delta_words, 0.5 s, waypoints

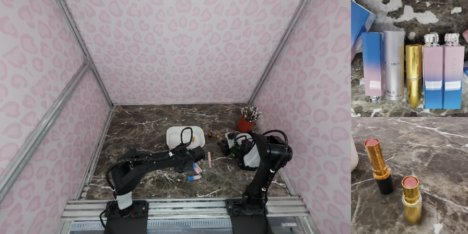R 315 869 491, -50 40 77, 85 6 52, 34. L 41 821 305, -3 97 22, 100 3 0, 2. Camera 883, 0 77 63, 100 -1 0

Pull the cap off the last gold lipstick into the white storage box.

R right 9 up 32 near 7 tipaway 5 ccw 1 open 1 L right 3 down 28 away 6 ccw 1 tipright 1 close 1
